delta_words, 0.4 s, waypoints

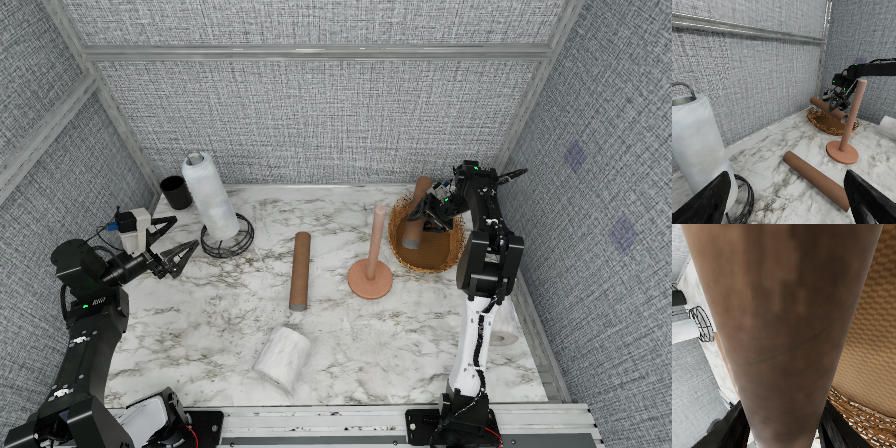R 229 766 615, -62 77 15, 74 64 -20, 49. L -325 574 436, 71 1 70, 70 -2 -71, 90. Camera 882, 0 78 62, 100 0 0

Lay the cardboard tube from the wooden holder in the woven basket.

R right 1 down 17 near 7 tipnear 4 cw 1 tipleft 1 close 3 L right 0 open 1
